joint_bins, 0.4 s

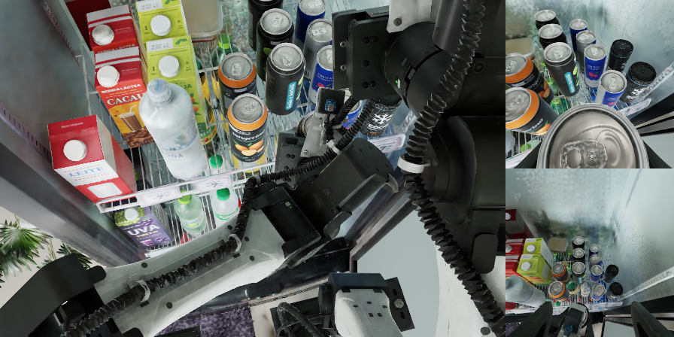R joints -14 58 96 -70 -6 -7, 239 -199 847, 84 -9 -54, -8 -100 5, 74. L joints -68 89 54 -8 -36 -30, 244 -176 586, 77 -32 -55, -38 -93 1, 66. Camera -17 -15 1210, 35 -8 -93, -23 -97 0

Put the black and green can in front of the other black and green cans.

128 128 128 128 128 128 203 132 135 137 125 124 124 67
